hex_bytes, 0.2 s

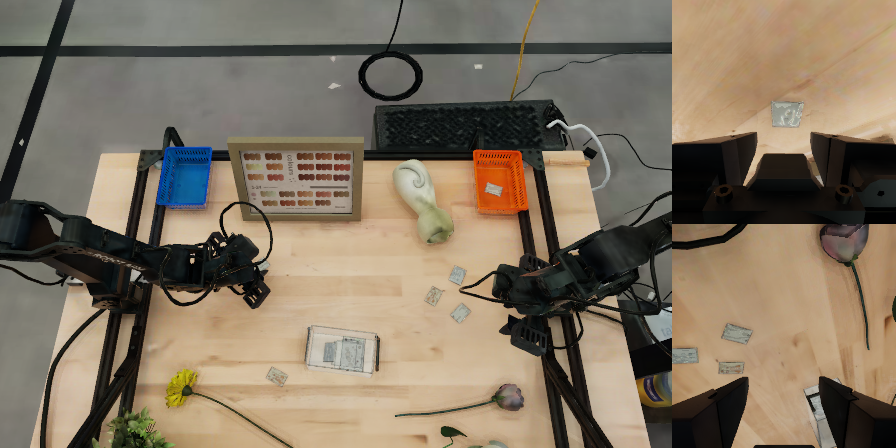R 300 882 201, -31 94 -15, -31 -24 -92, 49. L -191 1017 352, 46 78 42, -67 0 74, 45. Camera 1047, -1 91 40, 100 1 0

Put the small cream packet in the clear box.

80080080080080080064A81C80B82B8008008006D9
